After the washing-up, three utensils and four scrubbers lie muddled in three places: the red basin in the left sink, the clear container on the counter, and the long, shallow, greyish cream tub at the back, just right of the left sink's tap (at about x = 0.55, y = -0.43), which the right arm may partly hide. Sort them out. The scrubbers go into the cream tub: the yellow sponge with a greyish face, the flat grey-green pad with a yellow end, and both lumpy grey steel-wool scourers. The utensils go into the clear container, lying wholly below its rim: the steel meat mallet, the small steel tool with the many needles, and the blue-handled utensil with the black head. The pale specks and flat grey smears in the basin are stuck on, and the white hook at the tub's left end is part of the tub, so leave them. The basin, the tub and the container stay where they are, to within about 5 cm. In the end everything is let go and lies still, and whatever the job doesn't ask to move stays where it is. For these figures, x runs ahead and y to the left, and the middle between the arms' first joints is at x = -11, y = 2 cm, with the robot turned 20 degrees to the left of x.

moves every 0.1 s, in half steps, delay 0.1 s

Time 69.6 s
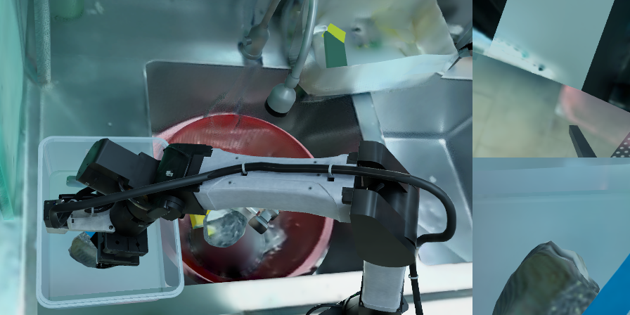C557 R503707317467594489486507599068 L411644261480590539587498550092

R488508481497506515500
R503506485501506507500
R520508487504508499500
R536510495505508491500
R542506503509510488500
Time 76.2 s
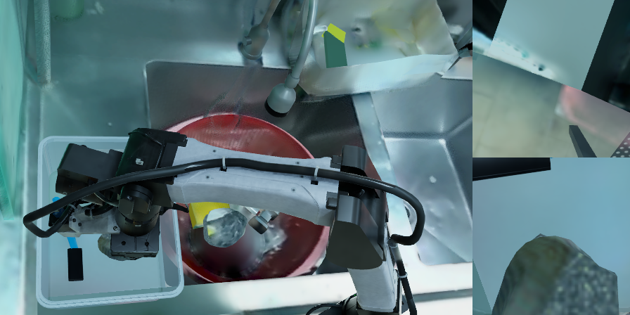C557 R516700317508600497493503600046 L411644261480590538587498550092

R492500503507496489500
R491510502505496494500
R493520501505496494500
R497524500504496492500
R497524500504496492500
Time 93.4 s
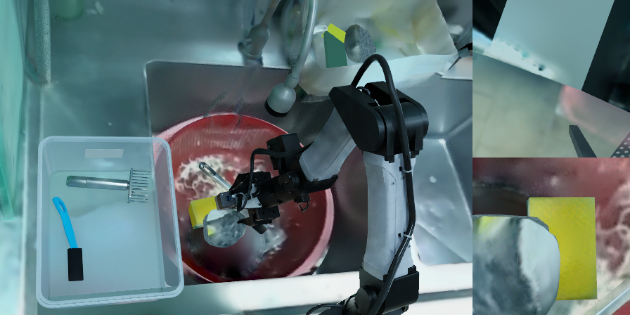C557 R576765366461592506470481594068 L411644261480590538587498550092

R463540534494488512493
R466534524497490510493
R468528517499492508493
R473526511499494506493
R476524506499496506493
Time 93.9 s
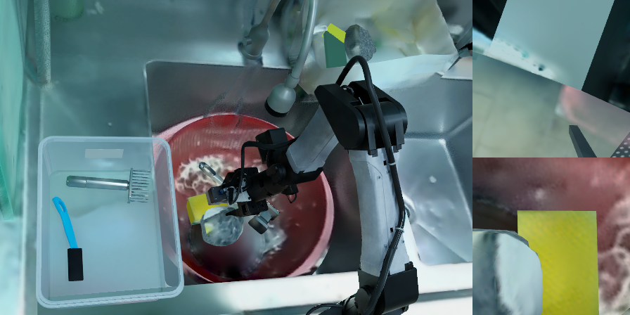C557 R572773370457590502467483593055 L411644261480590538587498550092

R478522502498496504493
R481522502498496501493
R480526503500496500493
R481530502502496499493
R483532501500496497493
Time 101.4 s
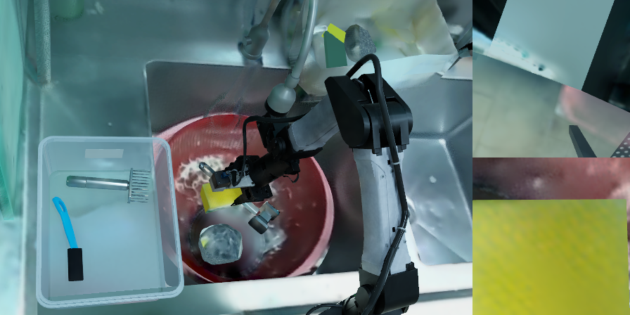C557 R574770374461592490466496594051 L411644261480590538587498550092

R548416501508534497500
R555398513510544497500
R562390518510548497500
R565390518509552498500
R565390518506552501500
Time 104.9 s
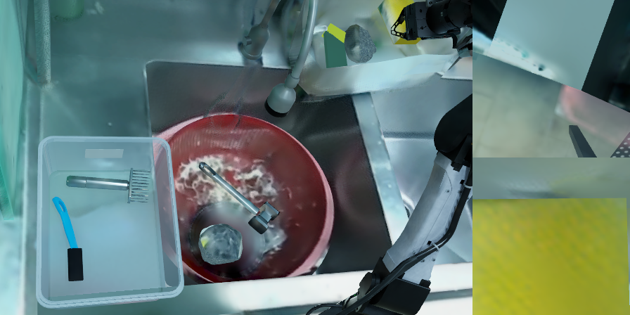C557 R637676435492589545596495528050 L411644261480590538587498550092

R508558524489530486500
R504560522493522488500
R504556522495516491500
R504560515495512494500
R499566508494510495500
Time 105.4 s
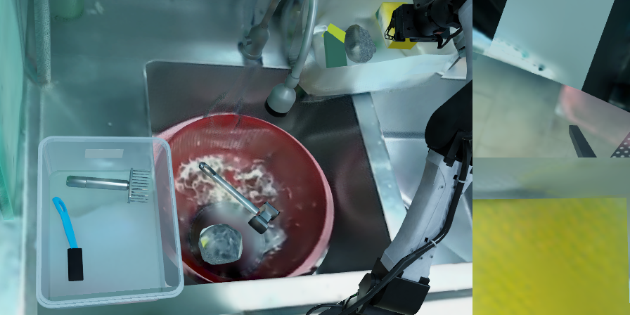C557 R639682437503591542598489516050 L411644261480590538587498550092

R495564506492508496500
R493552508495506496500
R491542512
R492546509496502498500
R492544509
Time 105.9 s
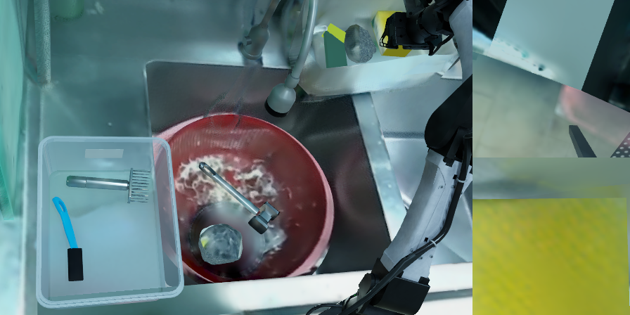C557 R640688437506592540598488513050 L411644261480590538587498550092

R492538509
R491534507
R491530507
R492526509
R492526509
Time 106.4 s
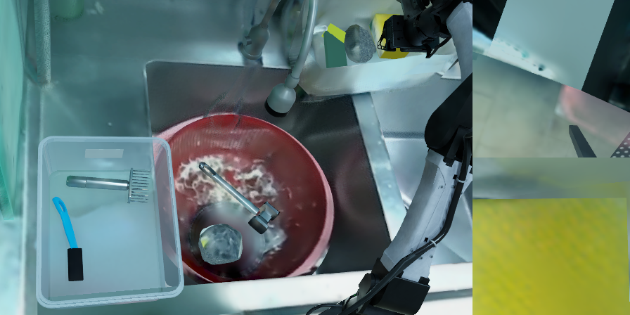C557 R640690437506592540598488513050 L411644261480590538587498550092

R492526509
R492528506
R495528504
R498524501494502499500
R502514499
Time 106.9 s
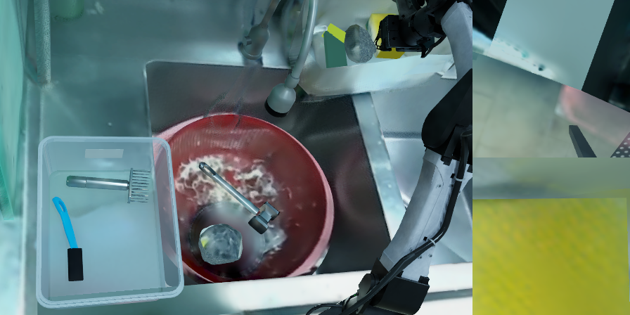C557 R638692438507592539598487513050 L411644261480590538587498550092

hold
R500492503
R500492503
R500490503
R500490503
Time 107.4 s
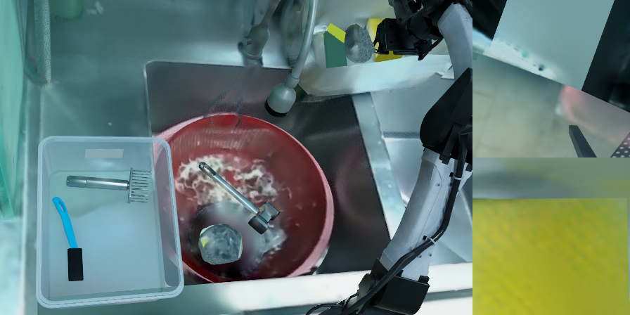C557 R639695438507593537598488512050 L411644261480590538587498550092

R499490506
R499490506
R501492504
hold
hold
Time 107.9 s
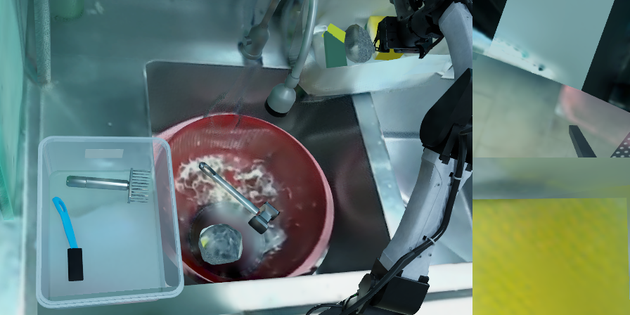C557 R639693438507592538598487512050 L411644261480590538587498550092

R500500500500500500514
R500500500500500500513
R500500500500500500507
hold
hold
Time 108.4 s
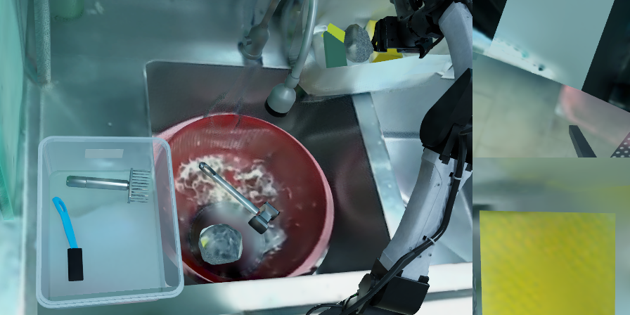C557 R639693438507592538598487512062 L411644261480590538587498550092

hold
R500472497503500500500
R501444494506500498500
R485416494514496499500
R472392494523492500500
R451402489526486500500
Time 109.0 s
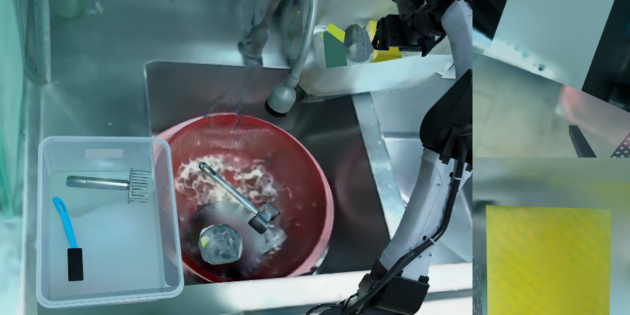C557 R638690438507592538598487513062 L411644261480590538587498550092

R438426485527480502500
R425462465521472504500
R418490447514466505500
R431484427508464501500
R445462416509462498500
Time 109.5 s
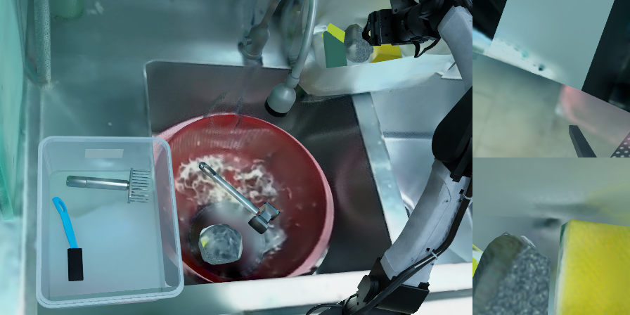C557 R626683434501586552596485523062 L411644261480590538587498550092

R456444413510462497500
R469448440512472499500
R472466438508470497500
R471488424501466494500
R472498411497464492500
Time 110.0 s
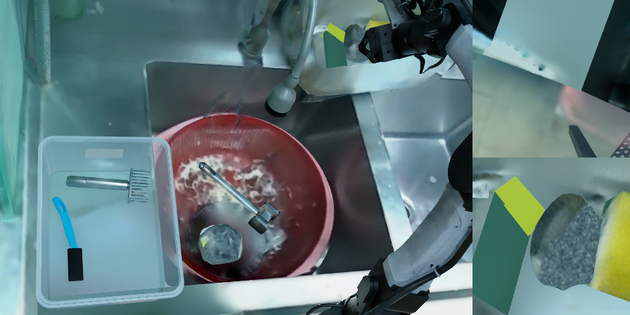C557 R620678421494584553590482539062 L411644261480590538587498550092

R468504413497460492500
R467518414497458492500
R468528419495460494500
R468542423492460493529
R468544429494460495529
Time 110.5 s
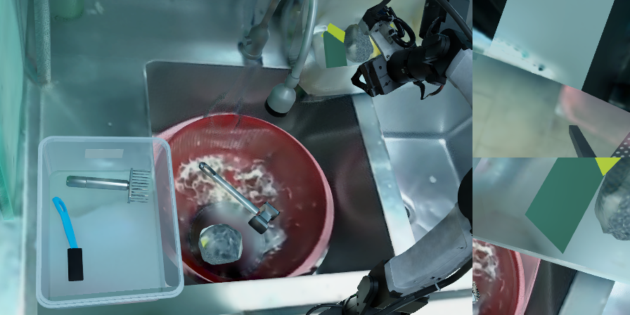C557 R616683406488588546579481558070 L411644261480590538587498550092

R469546433495462494514
R467550434496462495500
R468552436495460496500
R468554436495460496500
R468558439496460498500
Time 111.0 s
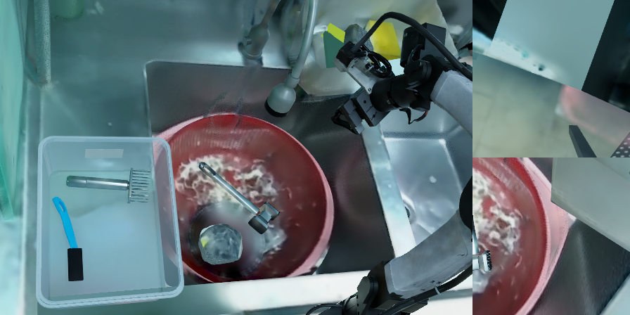C557 R612695395484592535565483574091 L411644261480590538587498550092

R465562438494460499500
R468560439493462501500
R466564440493460501500
R466574440491460502500
R465580438488460501500
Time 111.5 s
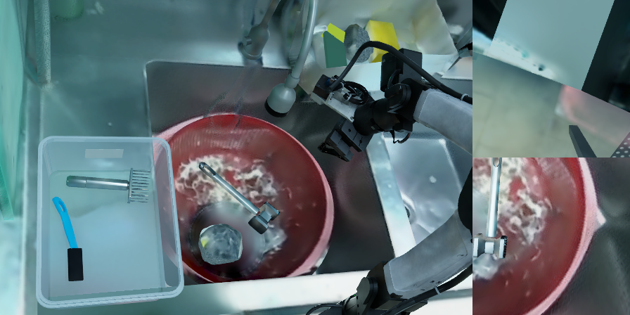C557 R607707386480594528546484587091 L411644261480590538587498550092

R466586433487460503500
R464584434488460504500
R467578434486462505500
R467578434486460505500
R465580436488460507500
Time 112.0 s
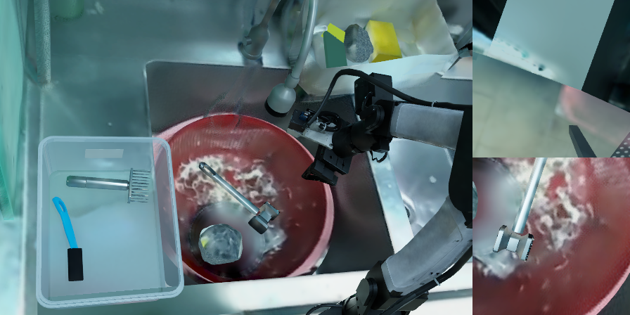C557 R602722378476596517526490596091 L411644261480590538587498550092

R465576436489460509500
R466576433487460510500
R466576433487460510500
R467572434489462511500
R466572430489462511500
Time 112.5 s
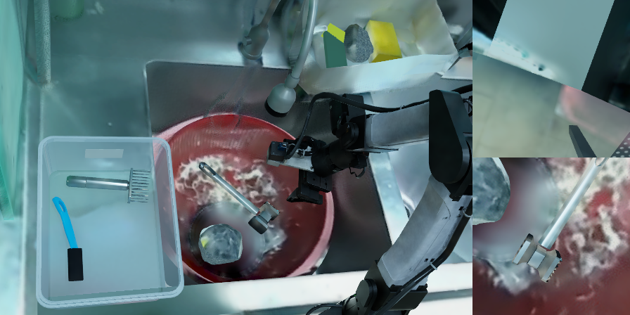C557 R597738371472596505503495600091 L411644261480590538587498550092

R467568432489462511500
R469564433489464511500
R480538447491476512500
R481530456494480512500
R482526461496482511500
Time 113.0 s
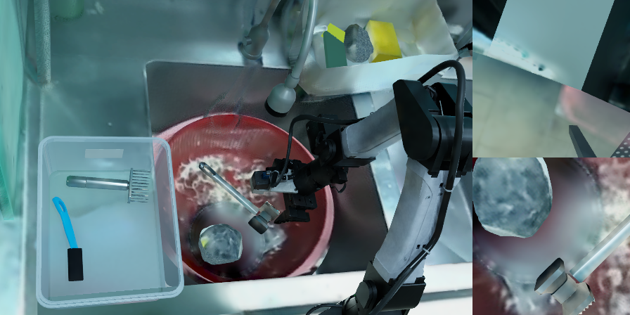C557 R593750364469595495484500599091 L411644261480590538587498550092

R480530455493480511500
R483526458493482511500
R484518467495486509500
R486512473497488510500
R486510478497490510500
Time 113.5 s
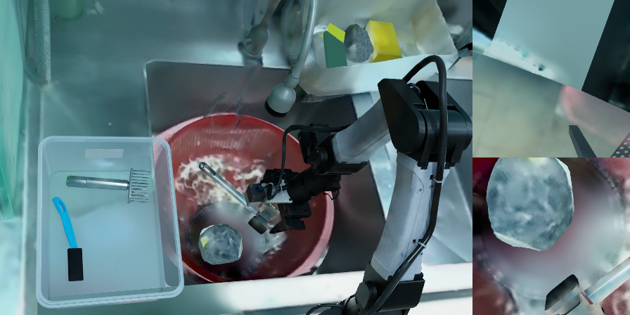C557 R591756360468594490476503597091 L411644261480590538587498550092

R486510478497490510500
R486512478497490510500
R484510482499490511500
R486506485499492508500
R487500487499494508500
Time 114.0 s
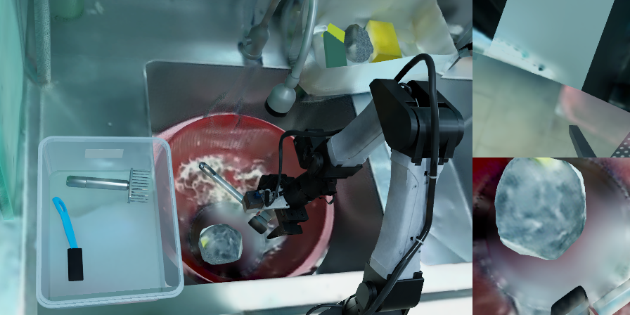C557 R590759357467593487472503596091 L411644261480590538587498550092

R488496491501494507500
R491496492501496507500
R490496490501496507500
R490496490499496508500
R493498488498498507500
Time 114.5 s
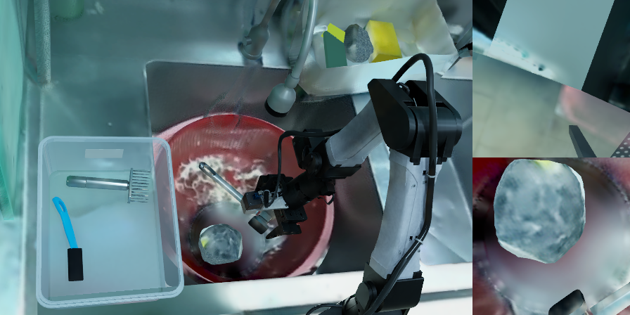C557 R589759358466593487470502595091 L411644261480590538587498550092

R496498488
R499500488
R501500489
R503500490
R502500493
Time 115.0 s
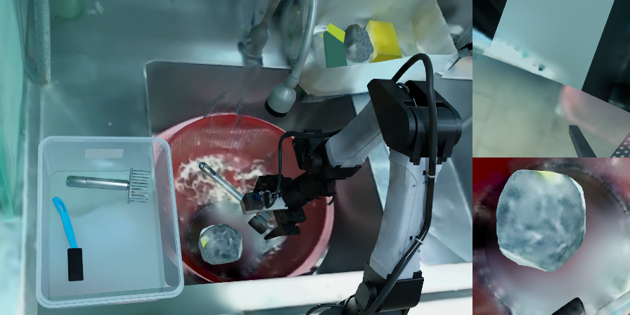C557 R588759357464592486469502595091 L411644261480590538587498550092

hold
hold
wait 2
R495520496500506497500
R489540489502510496500
R483558475498514494500
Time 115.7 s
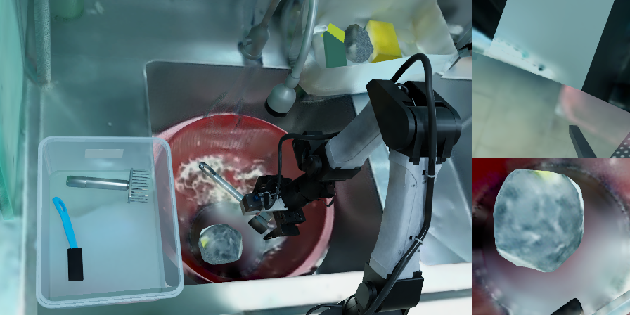C557 R588760358463592489469499595091 L411644261480590538587498550092

R485564464491516492500
R483572468493518491500
R482576476494518489500
R491554482493514491500
R492550493494512492500
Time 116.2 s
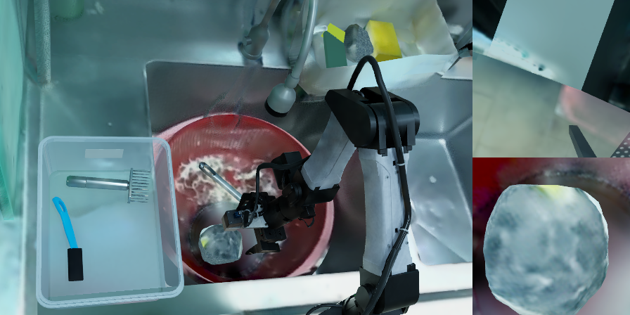C557 R583774351464593490475501597091 L411644261480590538587498550092

R485546514504512495500
R483550513504510495500
R491534505501508494500
R493530508501506494500
R491528515502504496500
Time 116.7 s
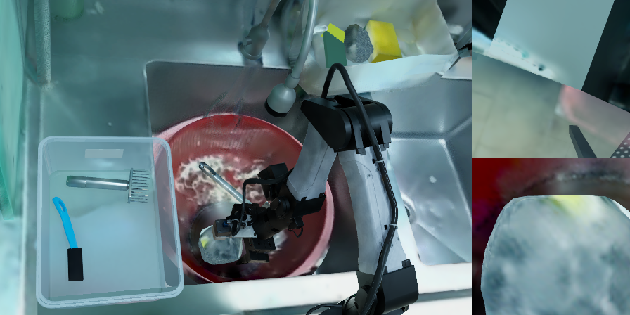C557 R581782349465593490479502598091 L411644261480590538587498550092

R491530515
R493526511
R495524509
R495524504
R495524504
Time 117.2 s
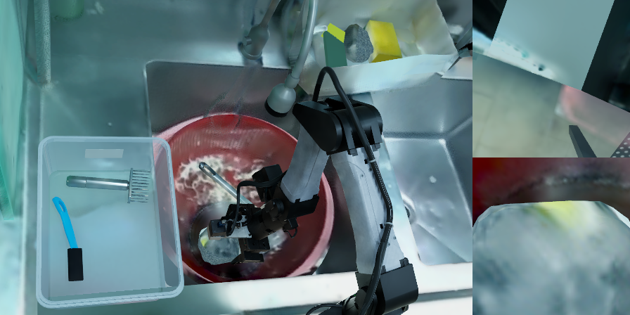C557 R579786350465593491479501598091 L411644261480590538587498550092

R497526502501504494500
R496520508502504496500
R497512512
R498508514
R498508514
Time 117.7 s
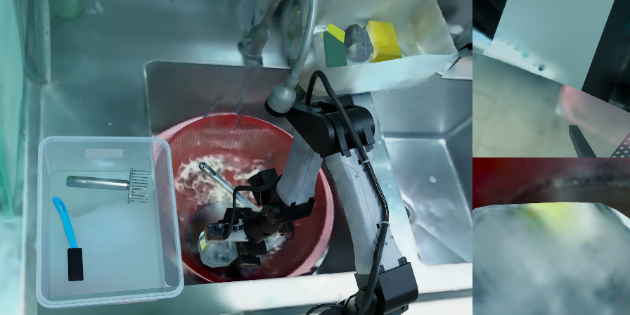C557 R578788349465593490480503598091 L411644261480590538587498550092

R498508514
R500508513
R500506510
R502504506
R501502504
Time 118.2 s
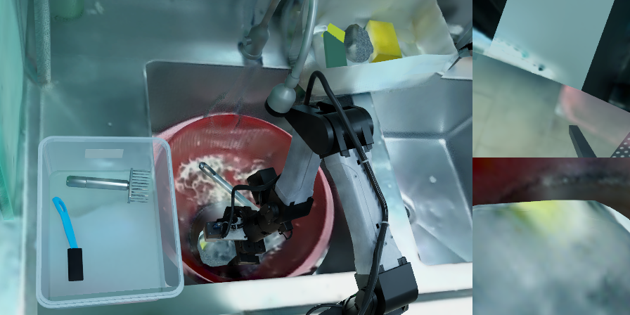C557 R578789350466594491481502598091 L411644261480590538587498550092

hold
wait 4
R496500498
R492498499
R492498499500500500495
R496498501501500502495
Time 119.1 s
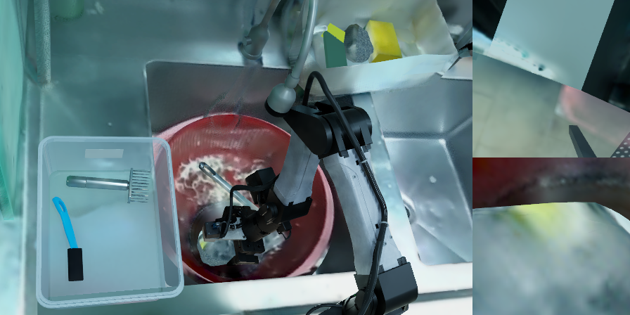C557 R578790350467594492480502598090 L411644261480590538587498550092

R497498502501500502493
R498498501500500500493
R499498498498500501493
R499498498500500500493
R499500498500500500493
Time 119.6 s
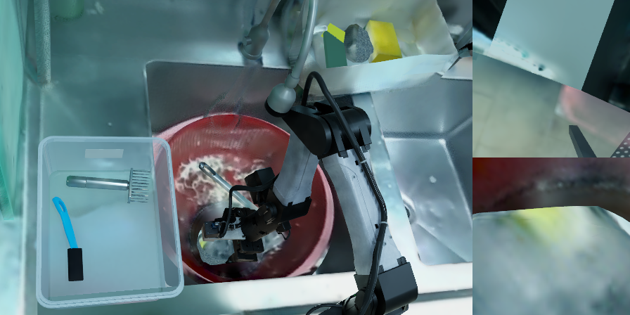C557 R577790350467594492481501598080 L411644261480590538587498550092

R500500500500500500493
R499500498500500500495
R499498498500500500495
R503480500500500500506
R506460501
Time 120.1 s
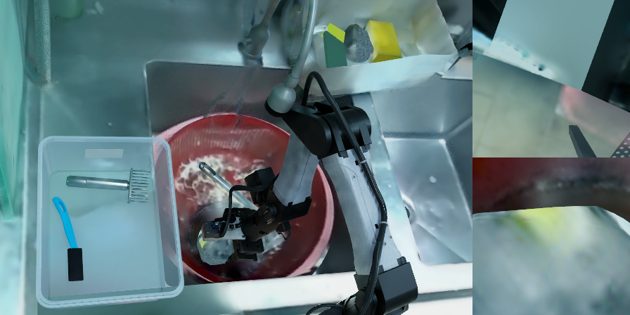C557 R577790350467594492481501598079 L411644261480590538587498550092

R508432507
R507408519
R497396545512498506500
R490402559517498509500
R500426530509498505500
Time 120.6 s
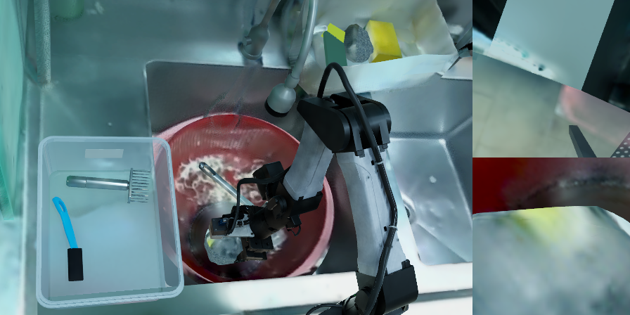C557 R579778350468594491481503598079 L411644261480590538587498550092

R514444502
R511464501
R506474508
R503480513505500504500
R503482510
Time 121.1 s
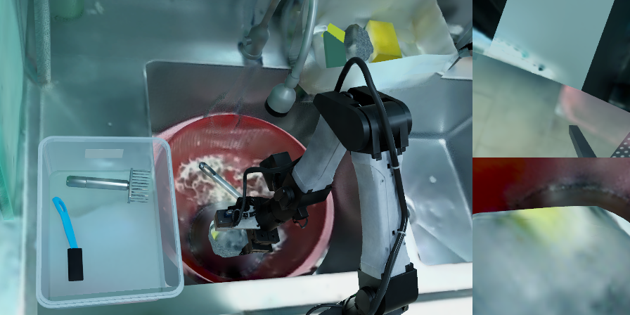C557 R580771350468594491480503598079 L411644261480590538587498550092

R504482512
R504482512
R501484512
R499492506
R499496498
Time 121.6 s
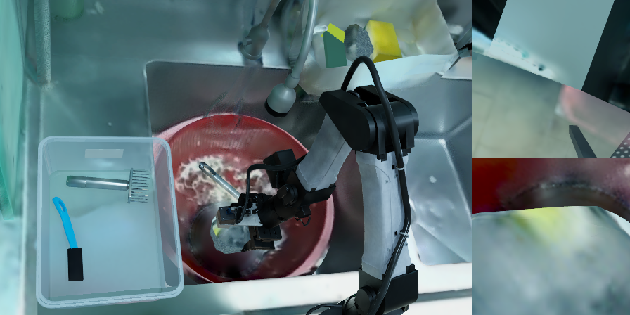C557 R580769352467594493481500598079 L411644261480590538587498550092

hold
hold
hold
hold
hold
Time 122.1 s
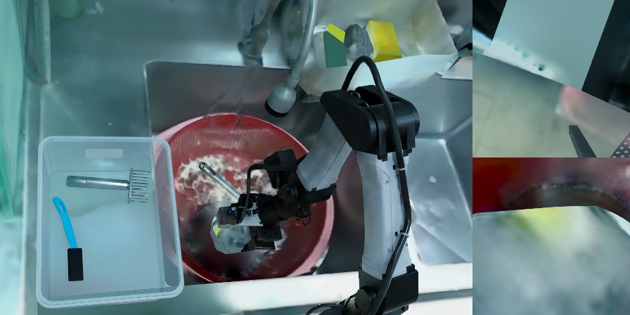C557 R580769351467594493480501598079 L411644261480590538587498550092

R514476512502508499500
R530454525505516496500
R544426544509526495500
R553412555512532493500
R563406555512538493500
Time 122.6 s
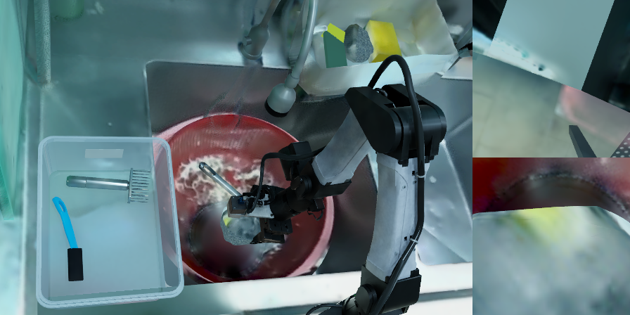C557 R585759355466594497489499599079 L411644261480590538587498550092

R566406555513540490500
R568406551511542491500
R568404551512542493500
R569404553512544496500
R570406555512544496500
